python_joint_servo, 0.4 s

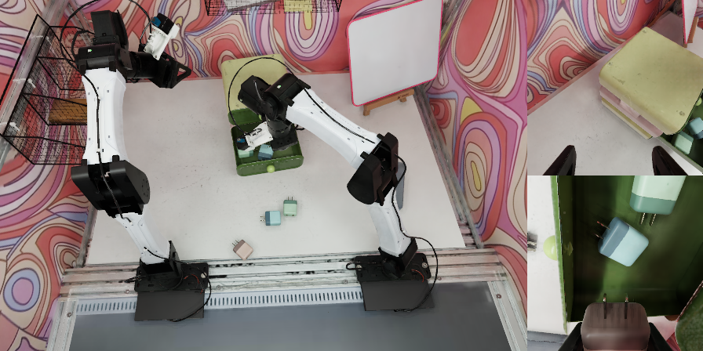R joints 47 124 128 -88 13 -60, 324 -11 187, 24 -6 -97, 93 29 22, 41. L joints 5 106 121 -64 39 34, 457 241 342, 57 -57 -59, -70 -72 3, 60. Camera -188 39 933, 47 0 -88, -4 -100 -2
right.servo_j([0.815, 2.162, 2.237, -1.538, 0.235, -1.046])
right.gripper.move(0.041)
left.servo_j([0.095, 1.852, 2.111, -1.121, 0.677, 0.597])
left.gripper.move(0.060)

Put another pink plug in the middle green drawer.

right.servo_j([0.747, 2.147, 2.040, -1.310, 0.283, -0.927])
right.gripper.move(0.025)
